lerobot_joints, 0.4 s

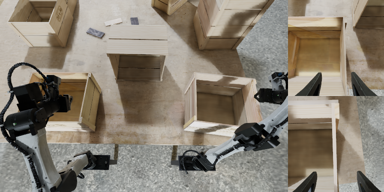R joints -49 120 139 -92 -14 -39, 313 -613 261, 37 -7 -93, -14 -99 2, 66. L joints 17 70 98 -80 11 13, 260 356 349, 64 0 -77, 0 -100 0, 49. Camera 3 2 952, 41 0 -91, 1 -100 0
{"right_j1.pos": -49.3, "right_j2.pos": 119.6, "right_j3.pos": 138.9, "right_j4.pos": -91.6, "right_j5.pos": -14.0, "right_j6.pos": -39.5, "right_grip.pos": 70, "left_j1.pos": 16.8, "left_j2.pos": 69.7, "left_j3.pos": 98.4, "left_j4.pos": -80.5, "left_j5.pos": 10.5, "left_j6.pos": 12.9, "left_grip.pos": 52}

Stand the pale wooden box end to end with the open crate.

{"right_j1.pos": -49.3, "right_j2.pos": 119.3, "right_j3.pos": 138.7, "right_j4.pos": -92.1, "right_j5.pos": -14.4, "right_j6.pos": -39.8, "right_grip.pos": 70, "left_j1.pos": 16.7, "left_j2.pos": 69.9, "left_j3.pos": 98.9, "left_j4.pos": -81.0, "left_j5.pos": 10.7, "left_j6.pos": 13.0, "left_grip.pos": 52}
